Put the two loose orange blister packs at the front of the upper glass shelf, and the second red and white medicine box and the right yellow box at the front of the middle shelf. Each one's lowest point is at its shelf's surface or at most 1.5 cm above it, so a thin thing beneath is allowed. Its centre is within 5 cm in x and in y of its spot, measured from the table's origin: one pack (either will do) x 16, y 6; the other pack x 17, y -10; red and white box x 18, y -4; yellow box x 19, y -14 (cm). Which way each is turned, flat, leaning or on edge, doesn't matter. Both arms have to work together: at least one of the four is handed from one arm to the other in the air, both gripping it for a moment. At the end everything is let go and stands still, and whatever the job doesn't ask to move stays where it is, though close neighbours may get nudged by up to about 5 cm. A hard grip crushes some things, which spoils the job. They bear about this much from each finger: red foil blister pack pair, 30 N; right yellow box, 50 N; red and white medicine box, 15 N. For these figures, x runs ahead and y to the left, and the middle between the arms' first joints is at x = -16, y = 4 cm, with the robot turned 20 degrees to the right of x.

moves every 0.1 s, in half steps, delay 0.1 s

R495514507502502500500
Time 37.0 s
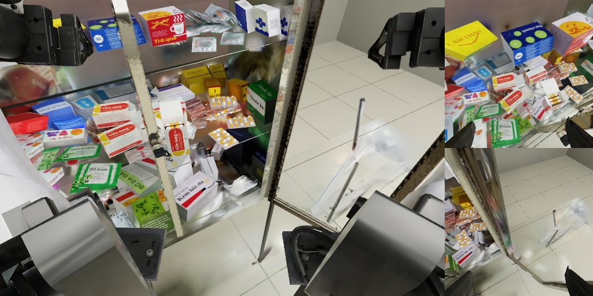C545 R569540345500553585600500501092 L436539348503552585600501496092

R490528516502504498500
R479538518500502500500
R477542518498504502500
R477544518497504505500
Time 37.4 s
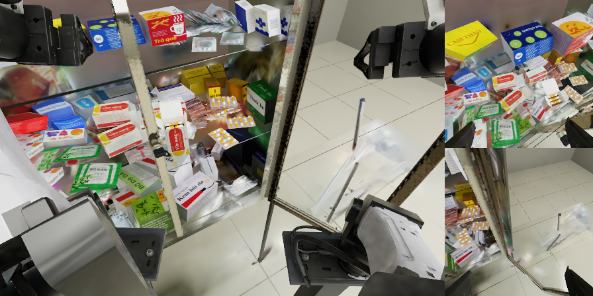C545 R564546348495551586600497508092 L436539348503552585600501496092

R475544518499504504500
R471546523499502504476
R467548523499500504476
R464550528499498504489
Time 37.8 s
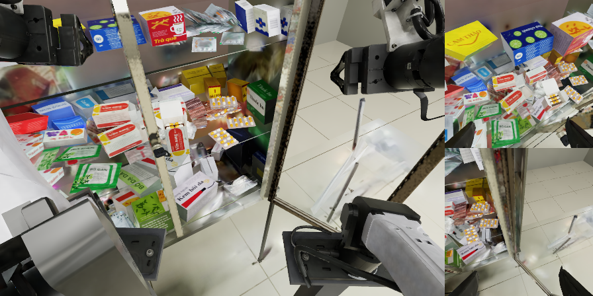C545 R556554352487552584599498517069 L436539348503552585600501496092

R460550531500496502500
R472538525
R471542523496500503500
R468548525496496503500
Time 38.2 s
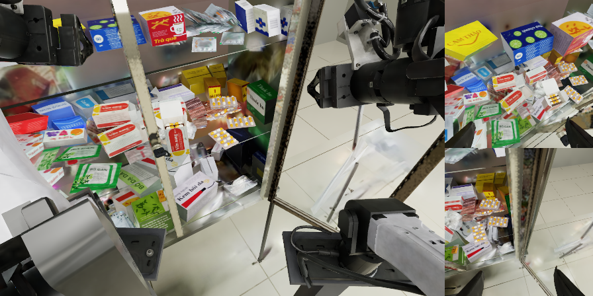C545 R548561356480551584597498524069 L436539348503552585600501496092

R456560527494492501500
R469550519492494501500
R467548519494494501500
R459548523498492500500
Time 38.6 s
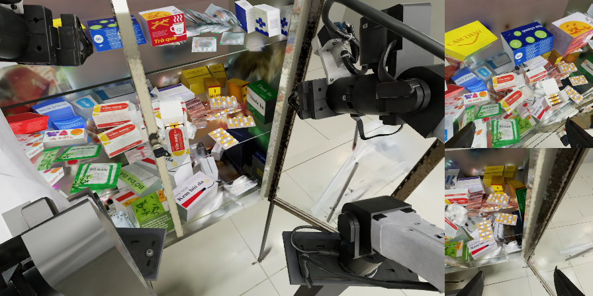C545 R542569359475553581595499530069 L436539348503552585600501496092

R453556520496490499500
R454564519494490499500
R453560522496490499500
R464550516496492499500
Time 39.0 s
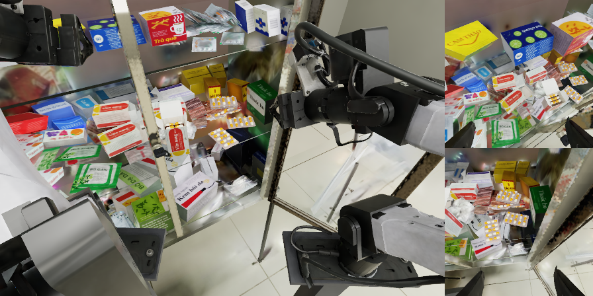C545 R532579363467554578592499540069 L436539348503552585600501496092

R462552514494490499500
R454552517496488501500
R461540512498490500500
R459550509496486499500
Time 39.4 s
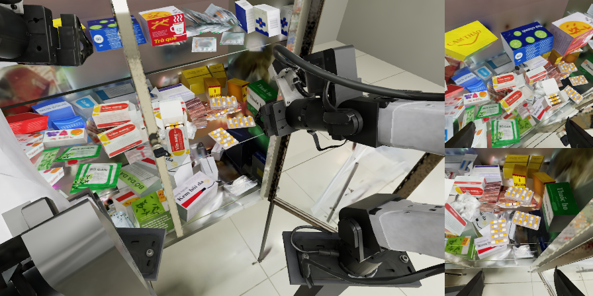C545 R525588366462557573589499546069 L436539348503552585600501496092

R452550514498482498500
R461540510498484498500
R462550504493486497500
R457550511493486497500
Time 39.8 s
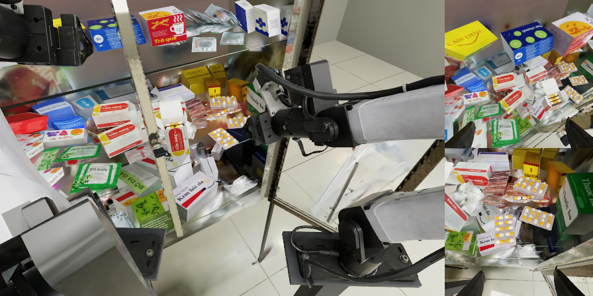C545 R519595369459557571586499551069 L436539348503552585600501496092

R464542506493488497500
R467538511496490499500
R463520520502490502500
R462528518498490500500
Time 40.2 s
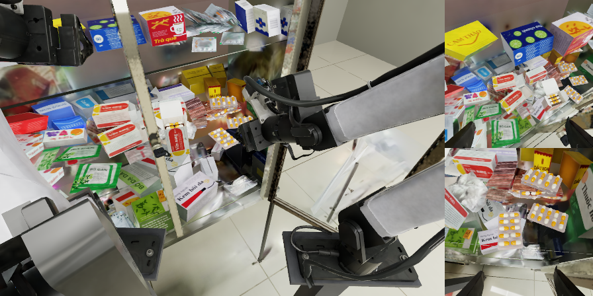C545 R515603371457560567584499555069 L436539348503552585600501496092

R464522518498490500500
R467508519500490502500
R467498521503492504500
R467490523507492505500
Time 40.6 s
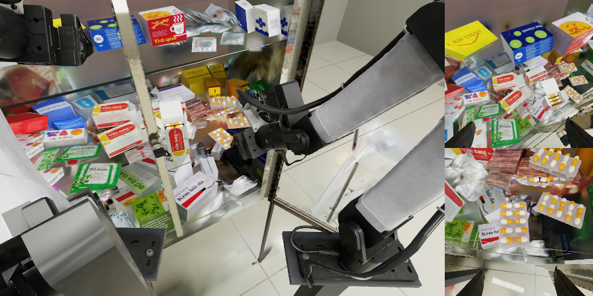C545 R513610371457565563582500557069 L436539348503552585600501496092

R469488523507494505500
R471492521505494505500
R471492521505494505500
R471490521505494505500
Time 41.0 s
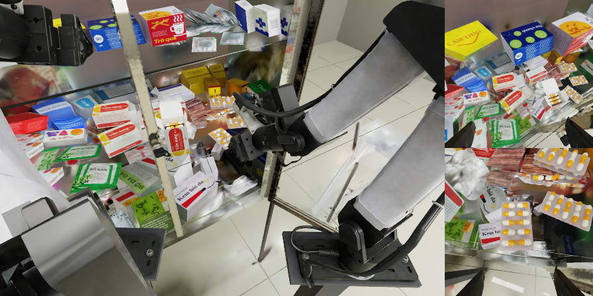C545 R511613371456565562581500558069 L436539348503552585600501496092

R473486521505494505500
R475480520507494505500
R477478520507496505500
R479478520507496505500
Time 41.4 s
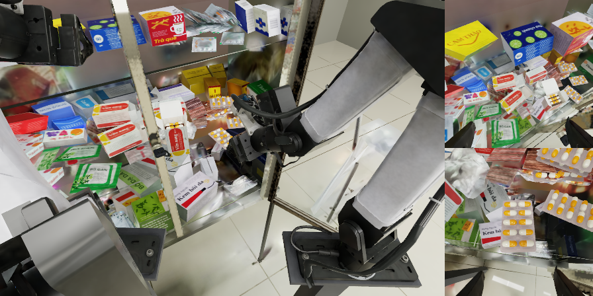C545 R511614372455565561581500559069 L436539348503552585600501496092

R479478520507496505500
R479478518507496505500
R482482513505496503500
R489490506
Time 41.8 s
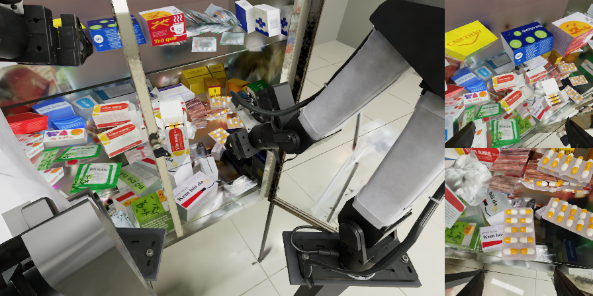C545 R509611374453563562580500560069 L436539348503552585600501496092

R496496503
hold
hold
hold
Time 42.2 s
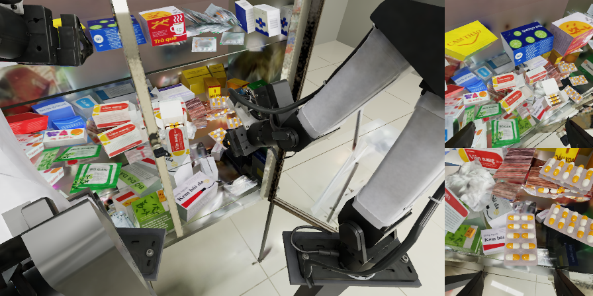C545 R508611374453562562579500561069 L436539348503552585600501496092

hold
hold
hold
hold
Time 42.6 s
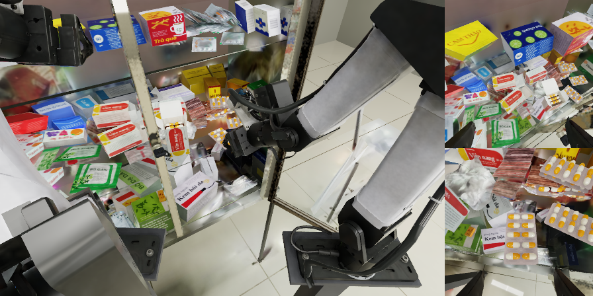C545 R508611374453563562579500561069 L436539348503552585600501496092

R494512511
R487526520
R484534527500498500500
R482534527
R489520518
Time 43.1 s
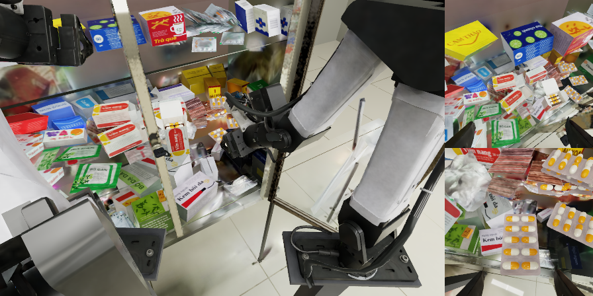C545 R505616378453564561579500561069 L436539348503552585600501496092

R490514514
R492512511
R494510511
R497506505
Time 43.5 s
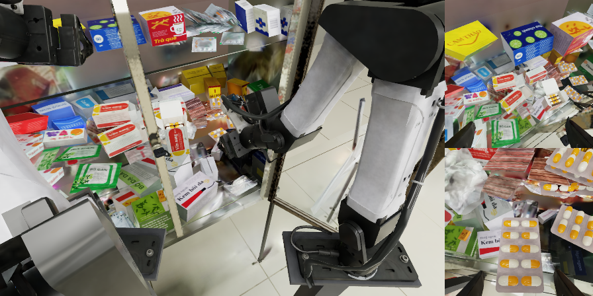C545 R504619380453564561579500562069 L436539348503552585600501496092

R497500505502500502495
R498500502502500502495
R498500502502500502494
R500500500500500502494
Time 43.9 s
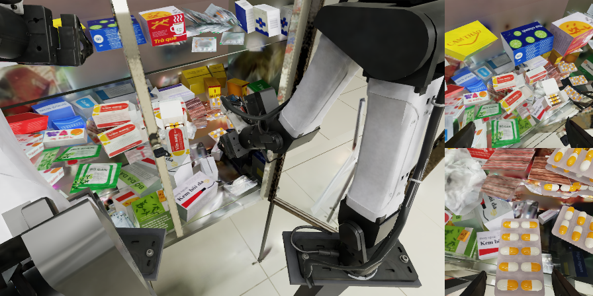C545 R504619380452563561579500562063 L436539348503552585600501496092

R500500500500500500494
R500500500500500500494
R500500500500500500494
R500500500500500500494
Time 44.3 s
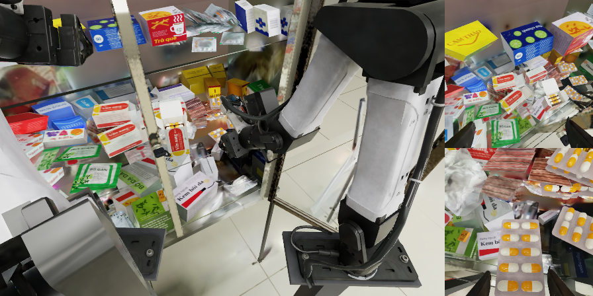C545 R504619380452563561579500562054 L436539348503552585600501496092

R500500500500500500494
R500500500500500500494
R500500500500500500495
R500500500500500500495
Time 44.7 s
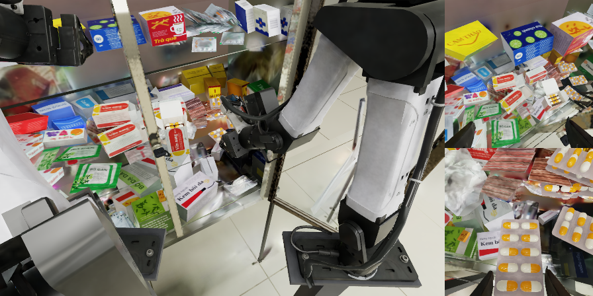C545 R504619380452563561579500562050 L436539348503552585600501496092

R503490495500500500507
R505478493
R509468491
R509458491
